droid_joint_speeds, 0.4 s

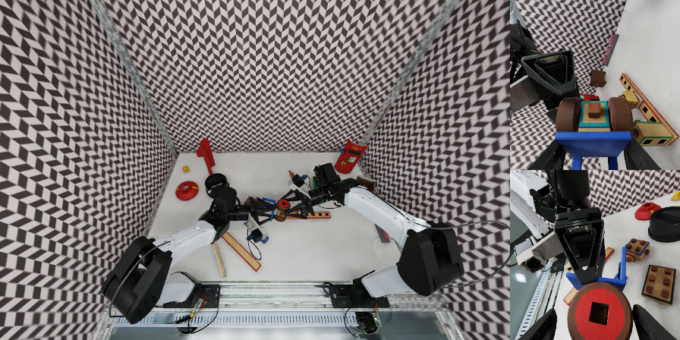R joints 20 91 66 -38 -67 -42, 261 -43 204, -15 93 -35, 95 3 -32, 71. L joints -31 81 35 28 52 90, 245 10 186, 11 -98 -19, -27 15 -95, 52. Camera -44 66 797, 63 1 -78, 0 -100 -1

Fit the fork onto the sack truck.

[-0.01, 0.00, 0.00, 0.00, -0.01, 0.00, 0.21, -0.01, 0.00, 0.00, 0.01, -0.01, 0.00, 0.88]
